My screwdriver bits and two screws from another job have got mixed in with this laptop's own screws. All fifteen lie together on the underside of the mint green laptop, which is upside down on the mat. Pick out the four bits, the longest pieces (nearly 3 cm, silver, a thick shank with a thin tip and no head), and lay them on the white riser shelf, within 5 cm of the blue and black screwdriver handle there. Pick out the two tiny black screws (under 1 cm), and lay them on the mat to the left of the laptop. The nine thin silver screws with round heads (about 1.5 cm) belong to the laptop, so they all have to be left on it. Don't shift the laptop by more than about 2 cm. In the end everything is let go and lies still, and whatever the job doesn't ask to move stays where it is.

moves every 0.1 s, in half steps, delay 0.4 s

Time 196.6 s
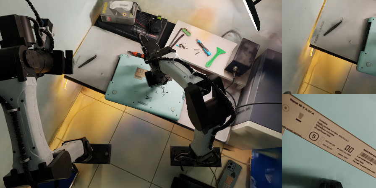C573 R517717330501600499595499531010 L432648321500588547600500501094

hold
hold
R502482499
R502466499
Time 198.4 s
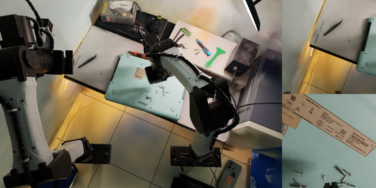C573 R516706331501600499595500531002 L432648321500588547600500501094

R498504501
R498504501
R498504501
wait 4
R474504504501500502499
R451504507505500503499
R424506509507500505499
R407512508507502505499
R405516512508506506499
R406516516508508509499
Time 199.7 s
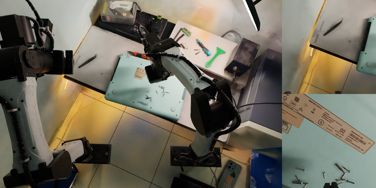C573 R515704331500600500595500531002 L432648321500588547600500501094

R406514519508508509499
R400514521509508511499
R424514515508508509499
R422516513508508509499
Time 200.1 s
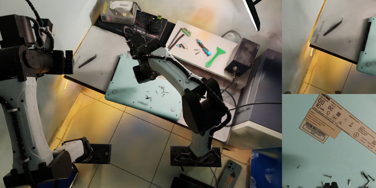C573 R503704331498600502594501535002 L432648321500588547600500501094

R418516514506508510499
R402516520508508512499
R422516513505506509499
R421516512505506509499
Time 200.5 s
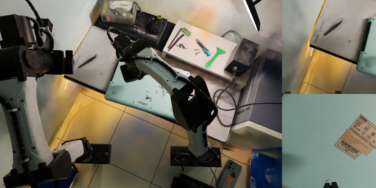C573 R490704332495600506594503534002 L432648321500588547600500501094

R417516513506506510499
R404516513506506510499
R426520505504506507499
R427526504502506509499
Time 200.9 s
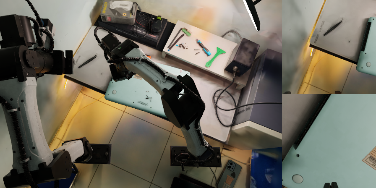C573 R478704334491599509594505534002 L432648321500588547600500501094

R427530507502506509499
R411532512503506510499
R429532505501504507499
R449550496
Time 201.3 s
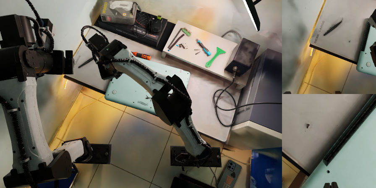C573 R466704336486598513594509534002 L432648321500588547600500501094

R472560495496504498499
R476566499496506498499
R473566502
R470556502
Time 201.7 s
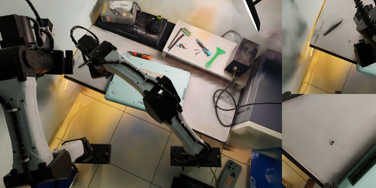C573 R455707338481597515593513534002 L432648321500588547600500501094

R470544505502502506499
R471536506502502506499
R475536505
R481544503
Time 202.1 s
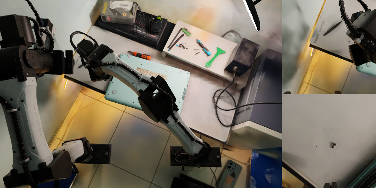C573 R454714337485598512594510533002 L432648321500588547600500501094

R481544503500502503499
R483546501498502501499
R486546499
R486540499
